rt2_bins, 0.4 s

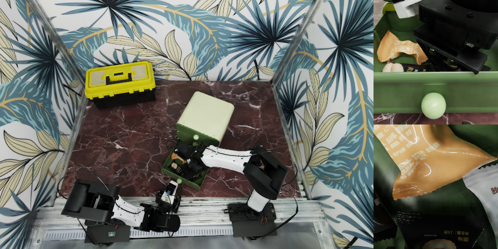R 181 -57 27, 6 8 -99, 47 -88 -4, 58. L 102 22 51, 83 -43 -35, -46 -89 0, 43. Camera -111 -10 962, 50 -2 -86, -3 -100 1

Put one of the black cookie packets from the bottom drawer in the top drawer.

0 128 128 128 128 128 128 91 128 128 128 128 128 128 131
